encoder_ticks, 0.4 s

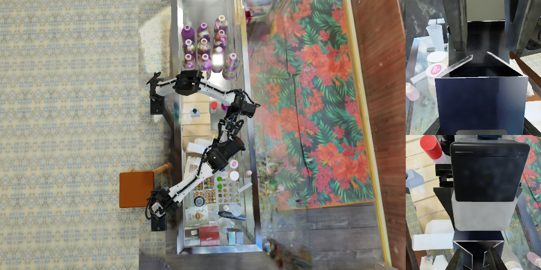R joints 37 113 115 -66 -17 -32, 343 11 231, 16 49 -86, 95 -30 1, 25. L joints -17 128 99 -64 74 92, 353 31 155, -30 -92 -27, -95 31 1, 59. Camera 231 -161 1454, 1 16 -99, 100 -4 0
2468,3331,3357,1296,1857,1688,25,1851,3501,3179,1315,2895,3094,59

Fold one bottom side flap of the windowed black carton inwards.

2467,3338,3356,1290,1856,1688,24,1851,3501,3181,1315,2894,3094,57
